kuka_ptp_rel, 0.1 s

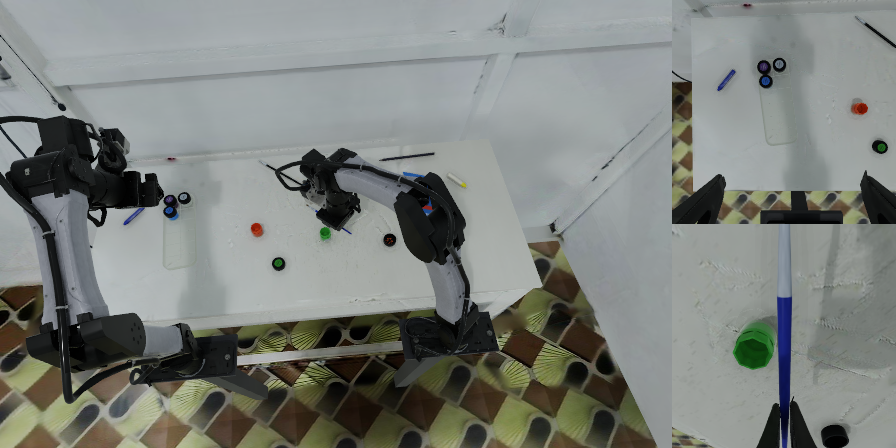R joints 39 118 93 -65 1 -10, 302 -67 65, -1 0 -100, 75 -66 0, 6. L joints 11 78 98 -84 8 11, 279 346 306, 45 -4 -89, -2 -100 3, 92. Camera -180 -37 959, 48 -2 -88, -8 -100 -2

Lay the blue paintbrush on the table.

R: PTP_REL {A1 -0.26, A2 1.05, A3 -1.30, A4 2.29, A5 0.00, A6 -0.24}
R: GRIP(0.0)
